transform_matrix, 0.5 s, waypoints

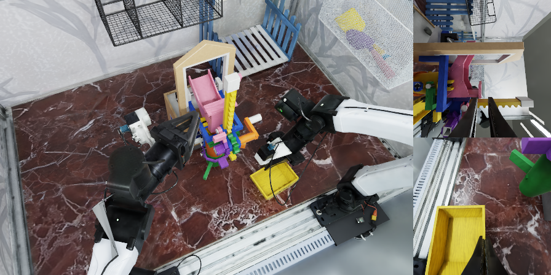R 164 -125 86, -6 60 -79, 99 13 3, 4. L 223 67 347, 53 -85 2, -2 1 100, 19. Camera -105 181 857, 47 -21 -86, -40 -92 0
right matrix: -0.127 0.990 -0.055 0.164 0.785 0.135 0.605 -0.125 0.606 0.034 -0.794 0.086; gripper: 0.004
left matrix: 0.850 -0.019 0.526 0.223 0.527 0.009 -0.850 0.067 0.011 1.000 0.017 0.347; gripper: 0.019

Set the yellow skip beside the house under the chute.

right matrix: -0.337 0.822 0.460 0.237 0.804 -0.003 0.595 -0.168 0.490 0.570 -0.660 0.201; gripper: 0.000
left matrix: 0.850 -0.017 0.526 0.223 0.527 0.007 -0.850 0.067 0.011 1.000 0.015 0.347
